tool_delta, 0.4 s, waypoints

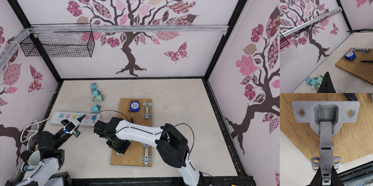R -108 808 283, 0 100 -1, 86 -1 -51, 16. L -283 661 393, 64 -10 76, 69 51 -51, 0. Camera 883, -1 77 63, 100 1 0

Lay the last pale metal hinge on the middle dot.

R655569480501500447484 L500500500500500500500
